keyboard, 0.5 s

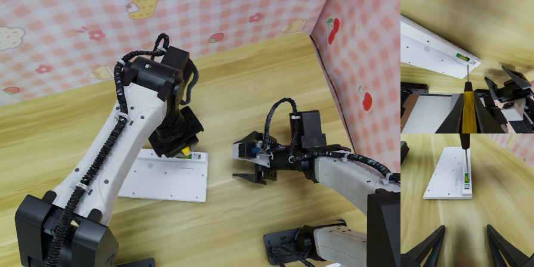R 94 731 99, -81 58 5, 6 0 100, 73. L -32 638 108, 23 93 -29, 85 -5 52, 17. Camera 758, 0 98 22, 100 0 0

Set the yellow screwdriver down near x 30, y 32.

L> a1 f10 s4 x17
